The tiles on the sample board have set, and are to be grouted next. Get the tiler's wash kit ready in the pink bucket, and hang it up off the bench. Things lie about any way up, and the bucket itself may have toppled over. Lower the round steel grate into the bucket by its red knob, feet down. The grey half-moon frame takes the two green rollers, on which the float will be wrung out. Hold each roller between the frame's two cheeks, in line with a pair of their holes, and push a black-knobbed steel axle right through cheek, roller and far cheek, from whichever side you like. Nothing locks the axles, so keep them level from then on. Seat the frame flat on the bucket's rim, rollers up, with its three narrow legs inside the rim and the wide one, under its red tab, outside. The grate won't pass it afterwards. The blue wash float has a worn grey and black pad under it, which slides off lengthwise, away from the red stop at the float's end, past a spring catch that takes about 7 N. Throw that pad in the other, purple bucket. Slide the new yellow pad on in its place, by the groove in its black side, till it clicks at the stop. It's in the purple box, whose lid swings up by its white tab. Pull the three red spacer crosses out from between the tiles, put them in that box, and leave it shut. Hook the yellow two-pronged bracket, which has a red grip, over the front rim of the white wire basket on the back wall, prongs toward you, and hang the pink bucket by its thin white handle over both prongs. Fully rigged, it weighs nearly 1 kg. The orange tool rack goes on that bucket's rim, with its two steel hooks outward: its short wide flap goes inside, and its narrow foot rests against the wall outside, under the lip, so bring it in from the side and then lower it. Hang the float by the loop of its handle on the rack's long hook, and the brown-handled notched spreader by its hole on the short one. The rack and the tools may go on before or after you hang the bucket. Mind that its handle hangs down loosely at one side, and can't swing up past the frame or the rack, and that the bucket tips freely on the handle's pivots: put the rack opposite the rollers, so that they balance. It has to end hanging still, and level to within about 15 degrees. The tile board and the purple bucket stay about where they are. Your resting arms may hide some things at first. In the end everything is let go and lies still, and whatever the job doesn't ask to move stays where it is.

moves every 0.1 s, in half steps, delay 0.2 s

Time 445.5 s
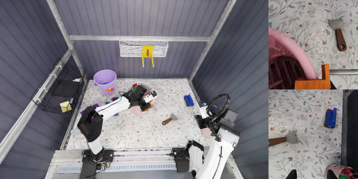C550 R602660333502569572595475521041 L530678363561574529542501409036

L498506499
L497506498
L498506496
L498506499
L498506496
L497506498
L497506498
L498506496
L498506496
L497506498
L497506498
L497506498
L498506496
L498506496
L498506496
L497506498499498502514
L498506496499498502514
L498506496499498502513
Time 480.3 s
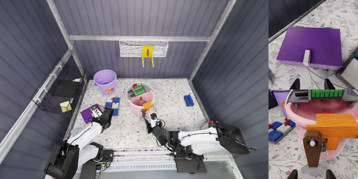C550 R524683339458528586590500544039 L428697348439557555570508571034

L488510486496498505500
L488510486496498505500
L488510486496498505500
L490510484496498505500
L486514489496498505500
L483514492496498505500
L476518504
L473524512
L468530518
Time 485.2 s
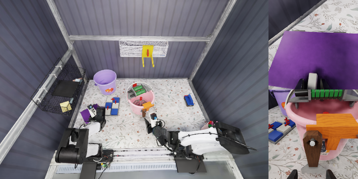C550 R524683339458528586590500544039 L417707355438557554571510570022

L498500499499500502495
L498498499499498502495
L498498499502498501495
L498498499502498501495
L500498500502500501495
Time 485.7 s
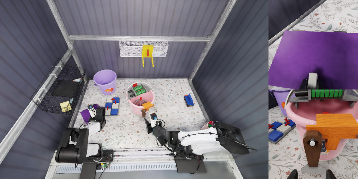C550 R524683339458528586590500544039 L416707355438557554570511570013

L500498500500500500495
L500498500500500500495
L498498499500500500509
hold
hold
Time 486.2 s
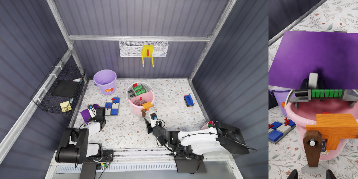C550 R524683339458528586590500544039 L416707355438557554570510570013

hold
L499492502502500501500
L499486502
L495470506506500505500
L491454511508498506500
L485438519513498510500
L477428526514496511500
L473422535517496514500
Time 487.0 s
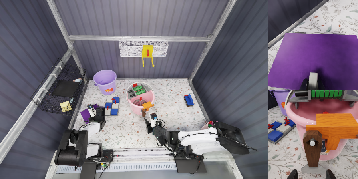C550 R524683339458528586590500544039 L416705355438556555571510570013

L468418541519496515500
L465420544520496513500
L463420547523494513500
L466424547524494511500
L467434545521494512500
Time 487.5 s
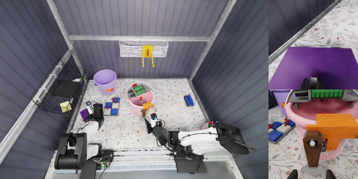C550 R524683339458528586590500544039 L412696360436550558571511569013

L472446539518496509500
L476452534517496508500
L479458530515496507500
L485464526513498505500
L490470523511498506500
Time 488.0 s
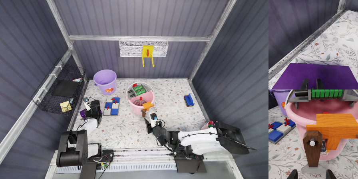C550 R524683339458528586590500544039 L408691364433544560570509571012

L493472522509500505500
L494474521510500503500
L495474519509498502500
L496476518509500502500
L498478516507500501500
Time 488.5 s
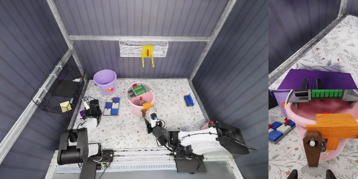C550 R524683339458528586590500544039 L406690366432541561569509572012

L499480514507500501500
L500480513507500501500
L500480513507500501500
L500480513507500501500
L500480513507500501500
L500480513507500501500
L500482513507500501500
L500486510
L501494506
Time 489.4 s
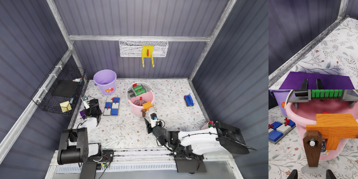C550 R524683339458528586590500544039 L406688367432540561569508572012

hold
hold
L500500503500500500516
L500500503500500500516
L502500501500500500509
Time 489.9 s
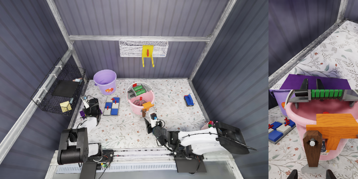C550 R524683339458528586590500544039 L406687368432538562569507572016

hold
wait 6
L505494497
L512490494
L521484483
L531478473
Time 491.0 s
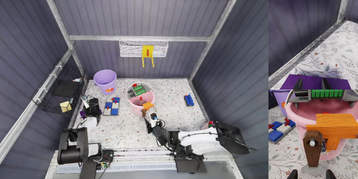C550 R524683339458528586590500544039 L406687368431538562569507572027

L536470464
L535470459
L529478459488500503472
L524488460481502508472
L516502464469506517490
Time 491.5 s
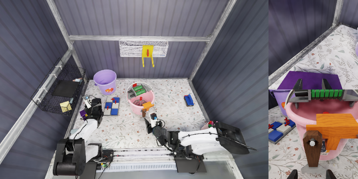C550 R524683339458528586590500544039 L413679364432536564570505571019

L512508469460510522500
L507504475455514528500
L507498478453518531500
L509492479451520533500
L509486479450520535500
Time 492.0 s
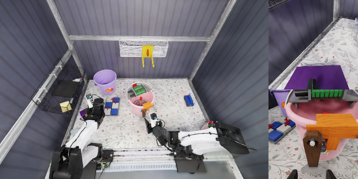C550 R524683339458528586590500544039 L416677361432538562572522565000

L509484479449520536500
L507484478449520536500
L509486476449520536500
L507486475449520536500
L507492475449520536500
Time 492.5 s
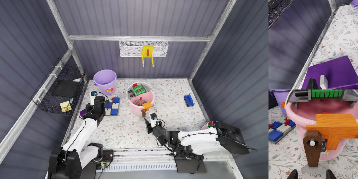C550 R524683339458528586590500544039 L418672360432541560572551547000

L506496477448520538500
L506506477448520538500
L506512477449522536500
L506526479449520536500
L508536483450520535500
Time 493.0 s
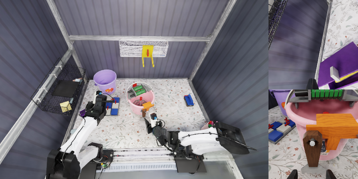C550 R524683339458528586590500544039 L419669358431542558563574521000

L508556486452520536500
L507572485452520536500
L506590482453520534500
L505586487461518530500
L505568491471514523500
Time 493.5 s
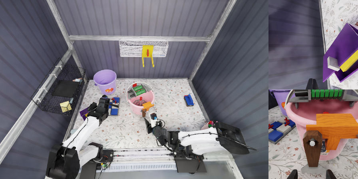C550 R524683339458528586590500544039 L421679356429545554546588488000

L505554494480510520500
L504544495486508515500
L502542494487506513500
L500538490487506510500
L502532491491504508500
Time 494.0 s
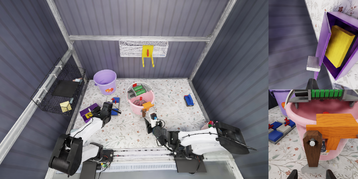C550 R524683339458528586590500544039 L422690355428544553535590472000

L500526490492504507500
L501528488492504507500
L498528486489502507500
L500530484489502507500
L500528484489502507500
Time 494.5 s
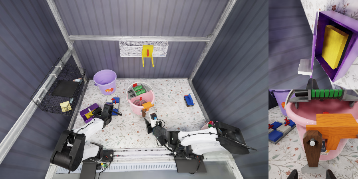C550 R524683339458528586590500544039 L422693355428544553531590469000

L500524484491502505500
L498518486492502504500
L498516486495502503500
L498516486495502503500
L497516485493500502500
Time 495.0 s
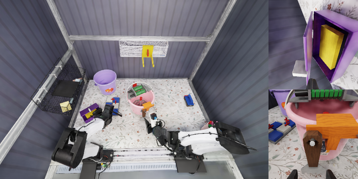C550 R524683339458528586590500544039 L422695355427544553530589467000

L498514486493500502500
L498512486493500502500
L498512486493500502500
L498512486493500502500
L498512486493500502500
L498512486493500502500
L498512486493500502500
L497512488
L497508490
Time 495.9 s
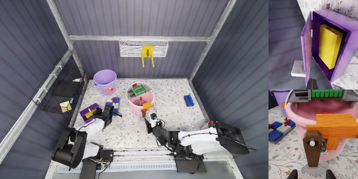C550 R524683339458528586590500544039 L422696355427544553529589466000

L498506493
L498506493
L498504493
L498504493
L498506493
L498504496
L498504496
L498504496
L498504496
L498504496
L498504496
L498504496
L498502496
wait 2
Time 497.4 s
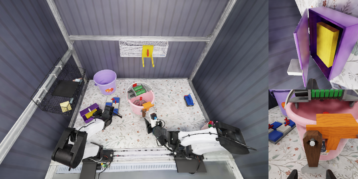C550 R524683339458528586590500544039 L422697353427545552528589464000

hold
L494502501
L489504504
L480510512
L473512522
L481510524
L488508529504506498500
L491506531505508497500
